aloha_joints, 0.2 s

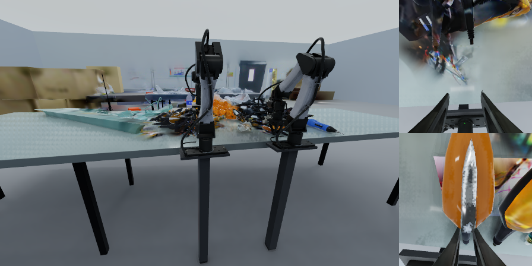R joints -7 77 34 -49 0 -19, 175 -250 16, -1 0 -100, 22 -98 0, 20. L joints -5 75 56 -63 0 0, 236 214 113, 15 -1 -99, -7 -100 0, 52. Camera -623 362 316, 93 -16 -32, -17 -99 0
[-0.082, 1.307, 0.969, -1.092, 0.005, 0.002, 0.57, -0.121, 1.337, 0.600, -0.852, 0.004, -0.332, 0.21]

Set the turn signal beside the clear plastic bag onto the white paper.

[-0.082, 1.307, 0.969, -1.092, 0.005, 0.002, 0.57, -0.129, 1.340, 0.586, -0.841, 0.005, -0.326, 0.00]
